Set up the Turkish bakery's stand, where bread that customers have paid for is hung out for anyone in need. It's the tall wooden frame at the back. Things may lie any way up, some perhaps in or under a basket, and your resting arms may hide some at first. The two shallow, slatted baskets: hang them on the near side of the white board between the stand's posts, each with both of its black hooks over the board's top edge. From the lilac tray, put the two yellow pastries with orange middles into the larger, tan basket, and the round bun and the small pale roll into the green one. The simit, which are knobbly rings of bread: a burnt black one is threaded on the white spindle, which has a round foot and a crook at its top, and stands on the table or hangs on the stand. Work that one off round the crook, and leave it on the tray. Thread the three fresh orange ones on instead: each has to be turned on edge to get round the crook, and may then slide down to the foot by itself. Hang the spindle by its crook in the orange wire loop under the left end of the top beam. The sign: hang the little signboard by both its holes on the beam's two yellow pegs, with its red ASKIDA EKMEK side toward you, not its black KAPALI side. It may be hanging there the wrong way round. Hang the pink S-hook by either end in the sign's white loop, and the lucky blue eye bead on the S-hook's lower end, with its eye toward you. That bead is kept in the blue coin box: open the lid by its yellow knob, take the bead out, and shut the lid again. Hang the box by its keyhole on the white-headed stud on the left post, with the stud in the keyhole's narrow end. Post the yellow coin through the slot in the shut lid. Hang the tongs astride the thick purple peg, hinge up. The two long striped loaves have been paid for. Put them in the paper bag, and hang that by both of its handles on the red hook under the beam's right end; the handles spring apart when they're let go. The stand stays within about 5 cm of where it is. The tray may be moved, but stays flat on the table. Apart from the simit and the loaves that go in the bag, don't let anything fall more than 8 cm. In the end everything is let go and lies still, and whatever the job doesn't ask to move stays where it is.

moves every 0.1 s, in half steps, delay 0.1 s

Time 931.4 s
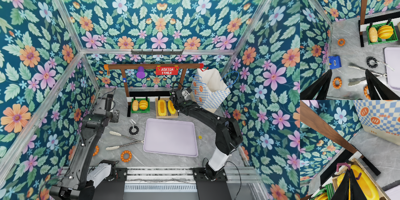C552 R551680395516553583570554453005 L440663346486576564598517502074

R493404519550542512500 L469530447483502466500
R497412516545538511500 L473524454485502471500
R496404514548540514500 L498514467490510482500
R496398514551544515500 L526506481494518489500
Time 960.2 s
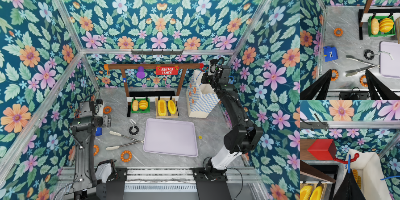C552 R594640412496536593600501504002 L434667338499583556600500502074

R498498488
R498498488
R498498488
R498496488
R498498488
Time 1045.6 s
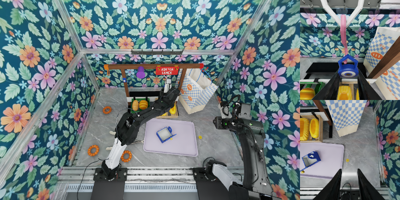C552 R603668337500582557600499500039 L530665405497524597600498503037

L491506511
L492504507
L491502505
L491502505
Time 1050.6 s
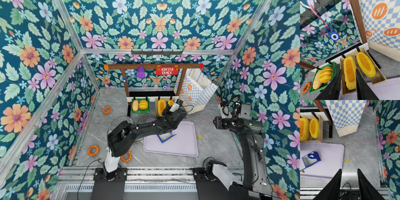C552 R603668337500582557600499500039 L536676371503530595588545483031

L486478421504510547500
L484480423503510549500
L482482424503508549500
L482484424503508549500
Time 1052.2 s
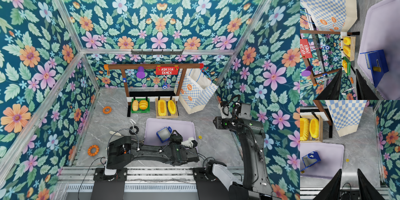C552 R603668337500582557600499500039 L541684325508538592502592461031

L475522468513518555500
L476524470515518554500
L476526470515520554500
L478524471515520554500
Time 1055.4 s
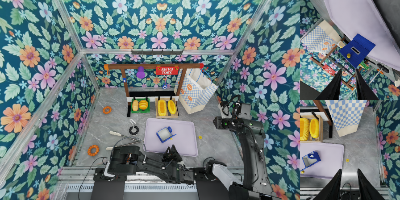C552 R603668337500582557600499500039 L537699310512537592428568483031

L513518555
L520512542
L521506527499504496500
L520504523496504495500
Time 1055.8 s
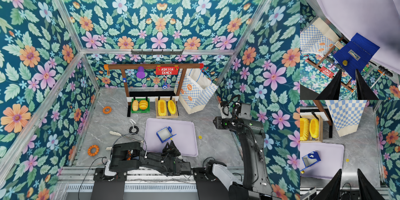C552 R603668337500582557600499500039 L536703318510536593428567482031

L517506520497504497500
L512510517495504497500
L511512515496504499500
L511512515496504499500
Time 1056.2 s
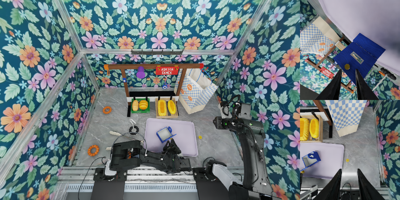C552 R603668337500582557600499500039 L538703321510535593429568483031

L512510513493504498500
L511512513494504500500
L511514513494504500500
L511514509494504500500
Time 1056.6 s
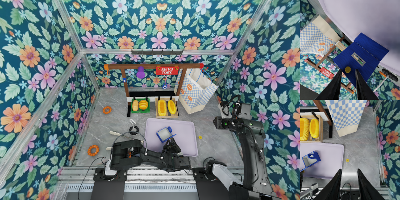C552 R603668337500582557600499500039 L538703323510534593429568483031

L508514506493504498500
L509512503493504498495
L507510502493504498495
L509508501493504498492
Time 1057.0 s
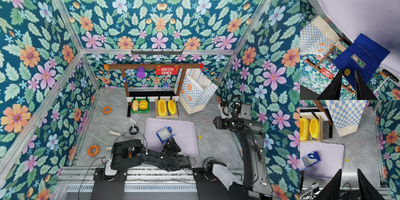C552 R603668337500582557600499500039 L538704324510534594429568483028

L507508502491504499492
L507508502494504500492
L504506501496504499492
L504502499497502499492
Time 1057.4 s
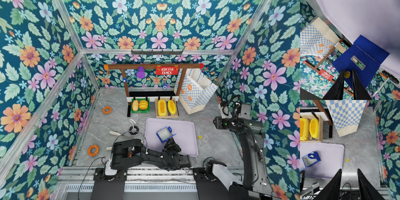C552 R603668337500582557600499500039 L539705324511536593429568482017

L502500499497502499493
L499500498498500501495
L497500499499500503495
L497500499499500503495
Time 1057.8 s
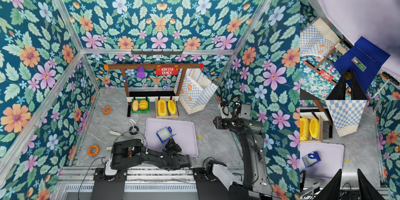C552 R603668337500582557600499500039 L540705324512536592429569482011

L497500499499500503495
L497500499499500503506
hold
hold
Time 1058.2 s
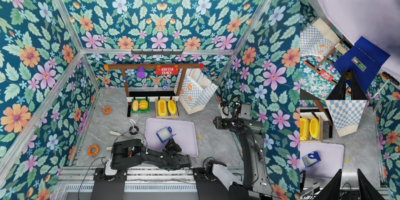C552 R603668337500582557600499500039 L540705324512536592429569482011

hold
L495498504488502495500
L493494511480502490500
L490492516472502484500
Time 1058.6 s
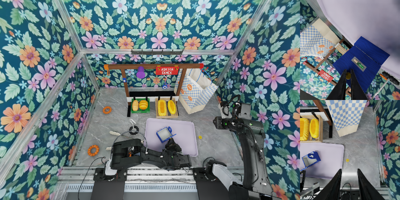C552 R603668337500582557600499500039 L539705324512538591429568481011

L488492516469500481500
L488492516468500479500
L488494516470500478500
L488496516470500478500
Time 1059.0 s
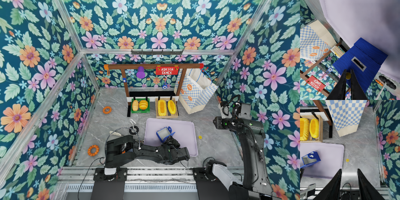C552 R603668337500582557600499500039 L538704327516552584435569469011

L488496516470500478500
L490498516470500478500
L490498516470500478500
L490500516472500477500
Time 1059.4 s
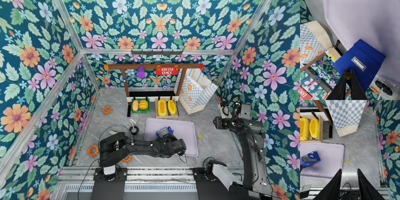C552 R603668337500582557600499500039 L536703330522564574442569457011

L490500516472500477500
L492502515473500479500
L492502515473502479500
L494504514473502479500
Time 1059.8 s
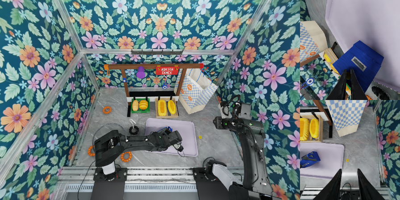C552 R603668337500582557600499500039 L534703332528572563449567446011

L494504514473502479500
L494504514473500479500
L494506514474500479500
L495506512474500479500
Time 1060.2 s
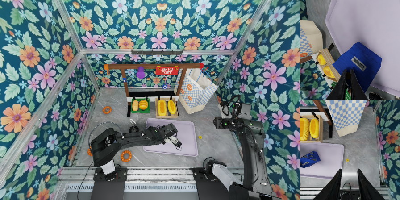C552 R603668337500582557600499500039 L533704335535578551455562436011

L495508512475502481500
L495508512475502481500
L495508512474502479500
L497508511474502479500
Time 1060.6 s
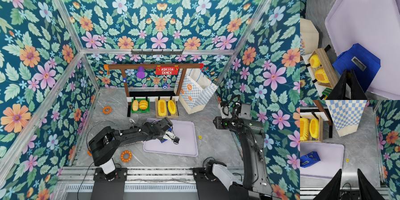C552 R603668337500582557600499500039 L531705337542582539460555427011

L497510511474502479500
L500510513474502479500
L504510511474502479500
L508512512474502477500
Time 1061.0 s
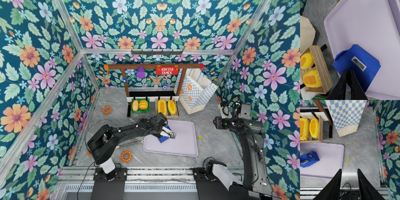C552 R603668337500582557600499500039 L528706339548583528465547419011

L510514512474502477500
L512514511471502475500
L512514511471504475500
L512516513471504475500
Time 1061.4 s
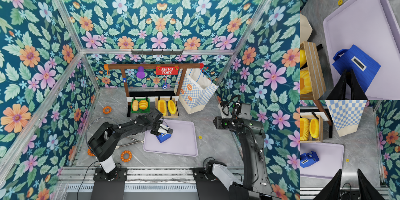C552 R603668337500582557600499500039 L527708341555582516470537412011

L512516511471504475500
L514516510471504475500
L514516510471504474500
L516518510471504474500
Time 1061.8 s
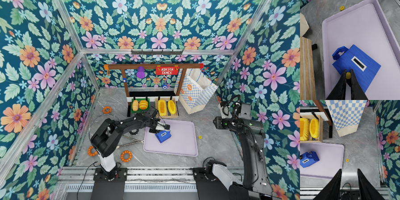C552 R603668337500582557600499500039 L525711343563577503474524407011

L515518508471504474500
L517516507476504476500
L517514507478504477500
L517510507483504480500
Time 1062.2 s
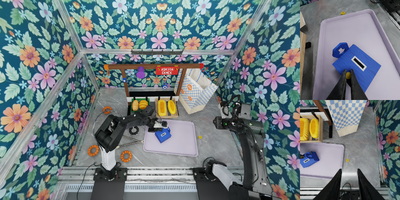C552 R603668337500582557600499500039 L525714344571570491477511403011

L517508507488504483500
L517506507491504484500
L517506507493504483500
L517506507493504485500
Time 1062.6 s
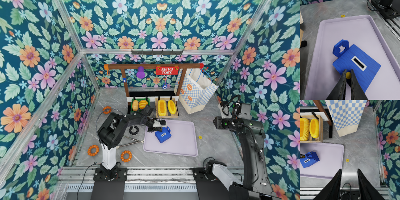C552 R603668337500582557600499500039 L524716344574565485478503402011

L517504507495504485500
L515504508496504487500
L515504508496504487500
L515504508498504488500
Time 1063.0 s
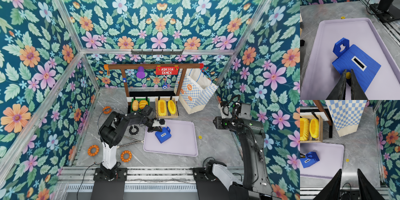C552 R603668337500582557600499500039 L524716344577562482478498402011

L517504507501504489500
L515504508503504491500
L515504508504504492500
L514504506504504492500
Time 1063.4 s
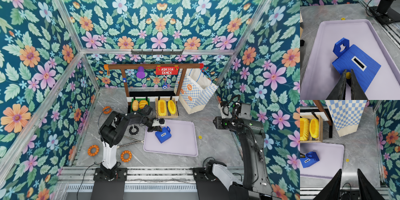C552 R603668337500582557600499500039 L524716345578560481478497402011

L514504506504504492500
L513504507505504494500
L511504507505502496500
L506504506
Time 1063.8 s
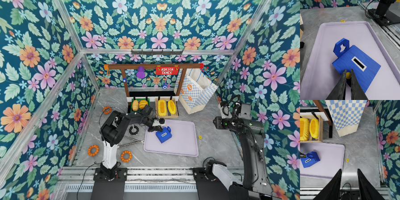C552 R603668337500582557600499500039 L526716345579557479477497403011

L503504503
L499504504
L499504503
L497504503
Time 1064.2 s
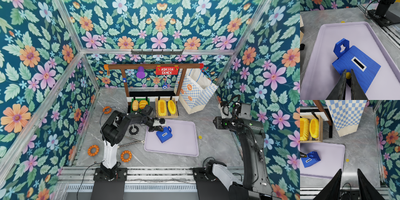C552 R603668337500582557600499500039 L527716345580556479476498403011

L497504503
L497504503
L497504503
L497504503
L497504503
L497504503
L496504501501500502516
L496504501501500502516
L498502501501500502510
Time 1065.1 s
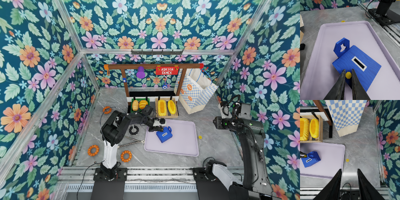C552 R603668337500582557600499500039 L527717345580557480476499403020

hold
hold
hold
R494532502485494498500 L488494502
R491562505471488494500 L478486505
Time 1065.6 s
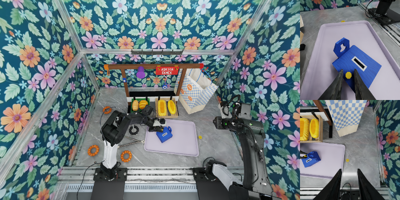C552 R603668337500583556600499500039 L527717345580557480476500403025

R492558502473490494500 L480486502
R490578501464486492500 L464484499493498504500
R491586497459484490500 L452480494488496508500
R492566494468486491500 L460478492490498507500
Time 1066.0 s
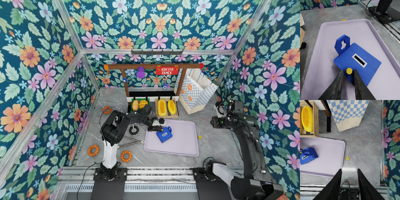C552 R602676339499589545600498505039 L524717346579559480476500403025

R491576492462484491500 L455460491495496510500
R493582490459484490500 L455440491500494515500
R492570488464486492500 L463440491501494510500
R493574485462484491500 L488416483508488504500
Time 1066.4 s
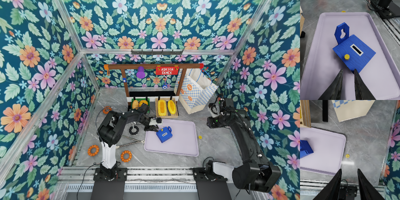C552 R600686341499596529599497513039 L517716346573566482481495402025

R493572485462484491500 L512400473510480499500
R491566486464484492500 L518404469510480497500
R491578486460482492500 L513412454501474489500
R491582486455480489500 L500432446493466485500
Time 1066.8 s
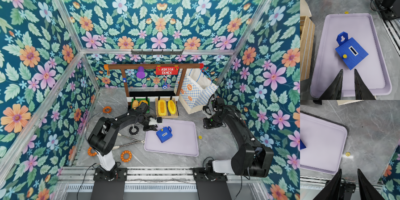C552 R599696342500599513598497519039 L516706343570571493488501401025

R493566483463482491500 L496452455489472487500
R493570483460482492500 L493452464495468485500
R494568487459482490500 L493454473500462481500
R493554485466484492500 L492464473501470483500
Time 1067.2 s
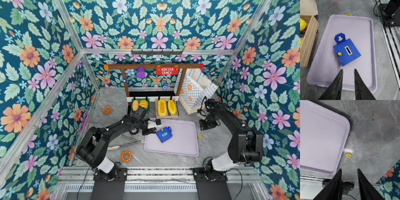C552 R598707342503600496596498526039 L512703336570572502505498400025

R497532484475488493500 L492456475503468482540
R500502481488492495500 L491454480505462482540
R502494479491494497500 L483460467503460482540
R499494477491494497500 L485458471505460482528
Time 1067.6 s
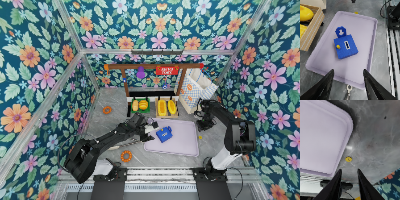C552 R597713344505599488595499530039 L507703330568572516523499403069

R499494477489494497500 L490458482505464482519
R499494477491494499500 L500466492503476482506
R500496481491496499500 L500470494501480483500
R502496485494498500500 L502470493502482485500
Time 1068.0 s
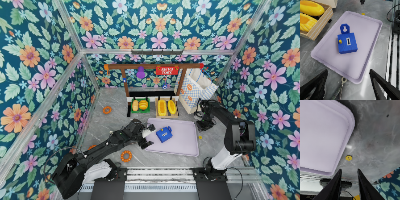C552 R597713342506599486595499532039 L503701327565571528539501408091

R500498492 L504468486503484484500
R499498496 L504466486503486482500
L500472485502486485500
L500476485500486485500
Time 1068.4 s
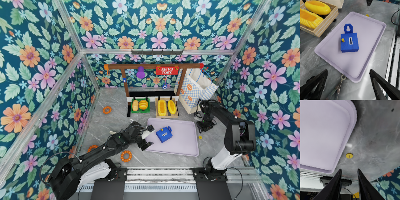C552 R597713341506598483594499533039 L502700325563569536547503412092

L502476487500490485500
L505478490500494485500
L508480493500498487500
L512480490500502487500
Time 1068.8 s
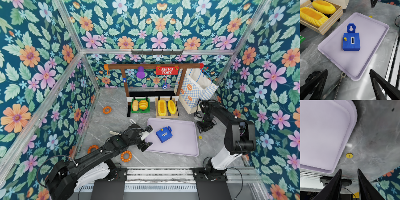C552 R597713341506598483594499533039 L500699325561569540553503415092

L513480489500504487500
L513478489500504485500
L514480491498504488500
L513484494499506490500
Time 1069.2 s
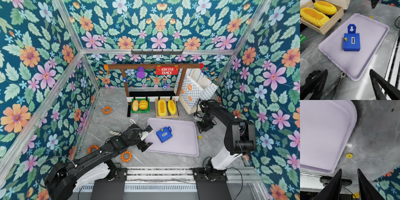C552 R597713341506598483594499533039 L500699324561568541554502416092

L511490496500506492500
L510490499500504494500
L506492500
L503494501
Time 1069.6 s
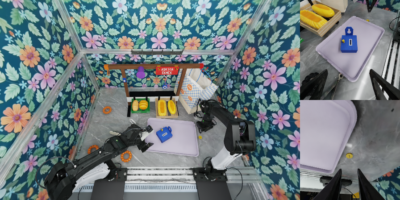C552 R597713341506598483594499533039 L502697323565566539552499414092

L501496502
L499498503
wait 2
R501526497
R500548494
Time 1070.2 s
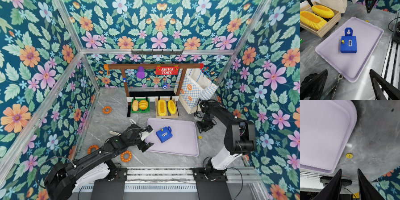C552 R597713341506598483594499533039 L502697323565565538552499414092

R501564489
R500552487
R500548494
R503546495
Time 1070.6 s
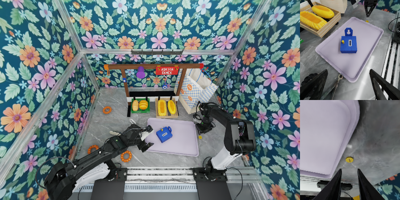C552 R597718340506599485594499533039 L502697323565565538552499414092

R503550489
R504548486494502500500
R504546486494502500500
R504542486494502500500
